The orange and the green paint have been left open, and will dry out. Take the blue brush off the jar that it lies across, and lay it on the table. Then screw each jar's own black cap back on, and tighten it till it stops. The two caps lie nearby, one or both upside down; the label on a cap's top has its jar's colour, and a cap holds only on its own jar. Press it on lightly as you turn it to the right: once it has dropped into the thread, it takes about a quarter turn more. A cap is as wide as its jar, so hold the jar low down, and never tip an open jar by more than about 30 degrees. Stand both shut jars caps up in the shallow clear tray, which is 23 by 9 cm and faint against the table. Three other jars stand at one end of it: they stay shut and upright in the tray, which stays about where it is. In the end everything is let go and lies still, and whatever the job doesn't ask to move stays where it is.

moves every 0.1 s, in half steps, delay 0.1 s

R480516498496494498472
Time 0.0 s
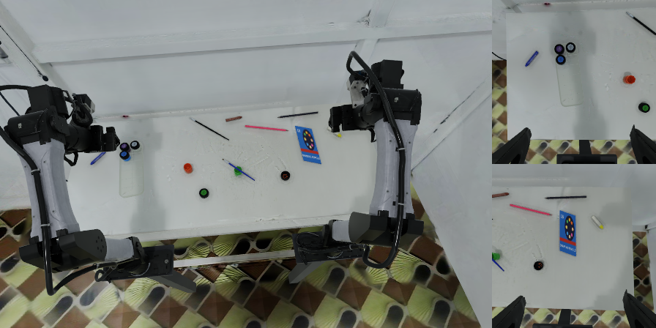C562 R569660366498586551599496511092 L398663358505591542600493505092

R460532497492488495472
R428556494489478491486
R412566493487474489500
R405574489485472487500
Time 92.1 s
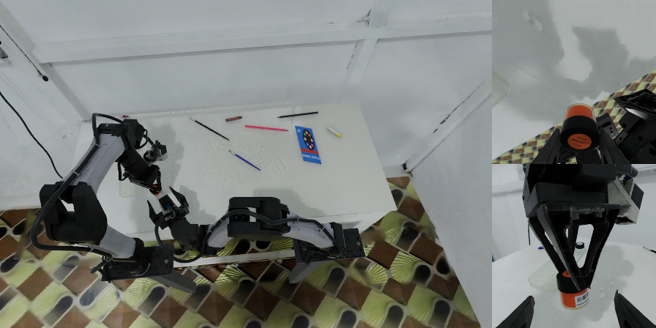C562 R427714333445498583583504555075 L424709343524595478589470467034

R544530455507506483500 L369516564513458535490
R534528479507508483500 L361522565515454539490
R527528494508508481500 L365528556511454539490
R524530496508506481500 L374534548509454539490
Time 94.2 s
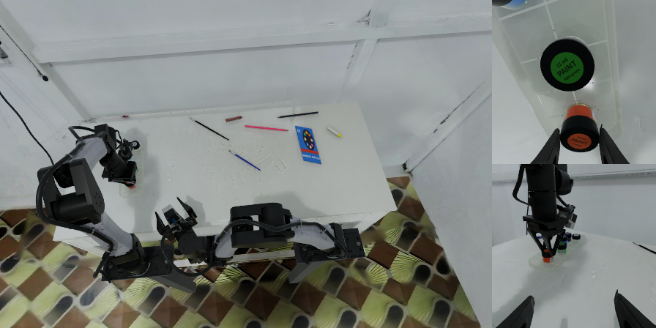C562 R433717326446500584584495554075 L392730359504600495600496498034

hold
hold
hold
hold
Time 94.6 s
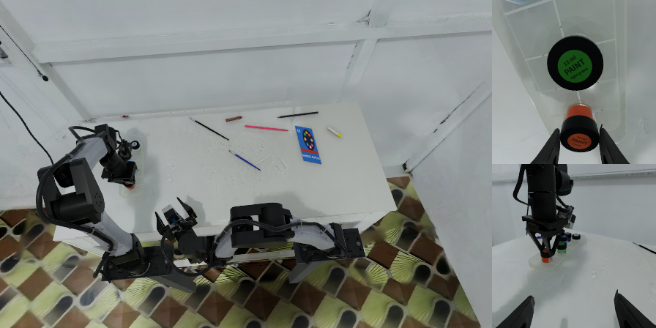C562 R433717326446500584584495554075 L392730358503600494600497500034

L502500502500502498530
L502498502500502498530
L500494502500502500518
L500488502
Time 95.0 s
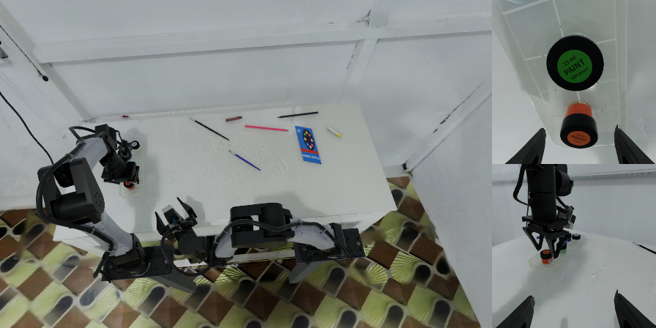C562 R433717326446500584584495554075 L392731358503600494600497500063

L500468504
L500450506
L497420518508502501500
L496400528514502503500
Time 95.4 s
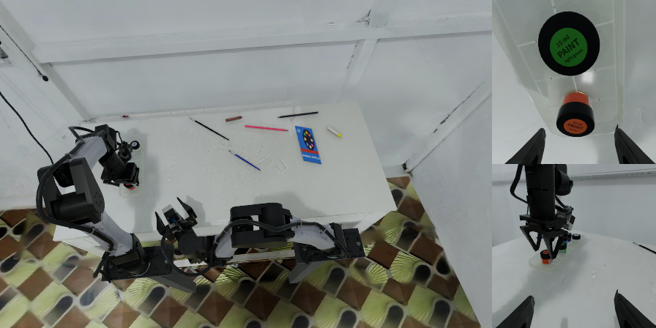C562 R433717326446500584584496554075 L393729356504599489600496500063

L496400530516502503500
L496410528518502503500
L496438524516502503500
L499456518514502503500
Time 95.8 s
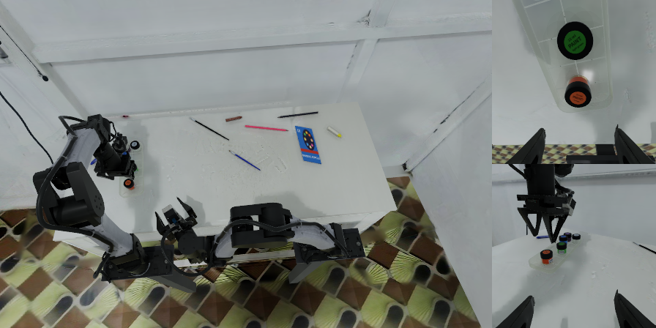C562 R433717326446500584584496554075 L392718357504599490600496500063

L499466516512502503500
L499468516512502503500
L499468516512502503500
L499468516512502503500
L499472514510502501500
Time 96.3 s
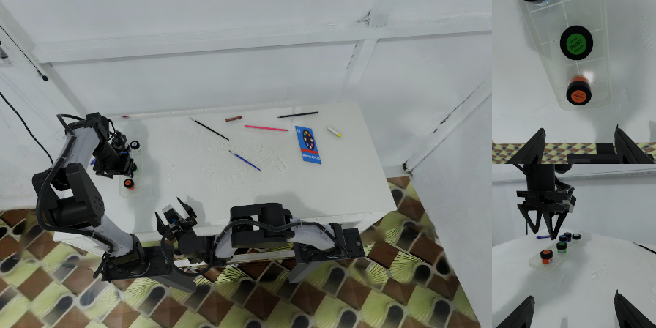C562 R433717326446500584584496554075 L392715358503600492600497500063

L499482508506502500500
L502494504
hold
hold
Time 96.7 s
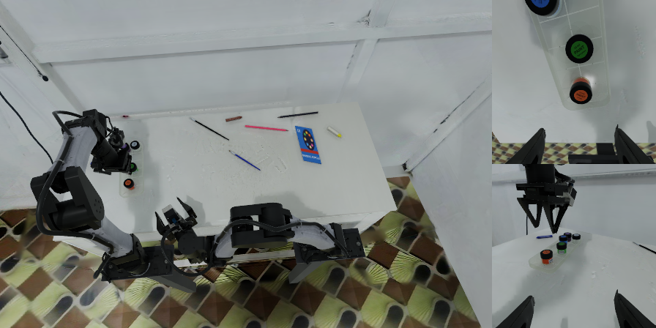C562 R433717326446500584584496554075 L392713359503600495600497500063

hold
hold
hold
hold
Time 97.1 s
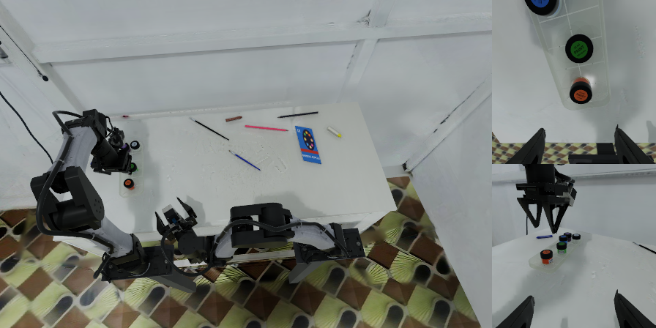C562 R433717326446500584584496554075 L392713359503600495600497500063

hold
hold
hold
hold
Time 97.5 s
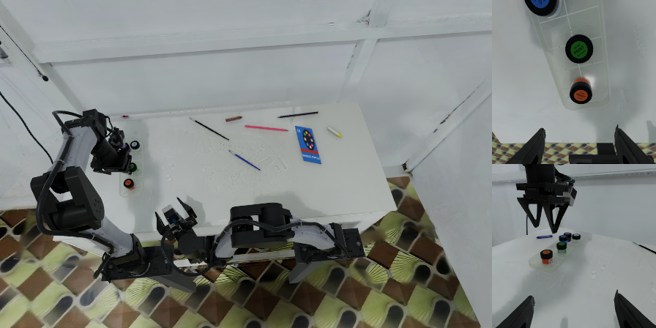C562 R433717326446500584584496554075 L392713359502600495600497499063

hold
hold
hold
hold
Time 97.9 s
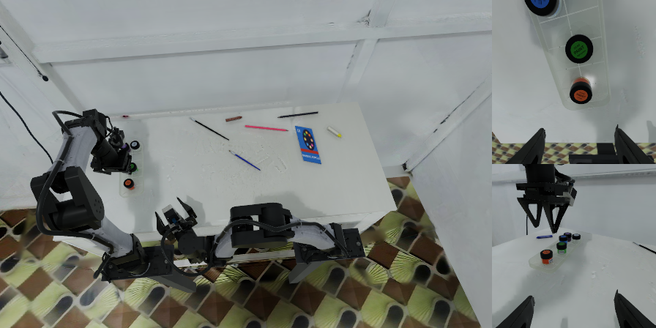C562 R433717326446500584584496554075 L392713359502600495600497499063

done
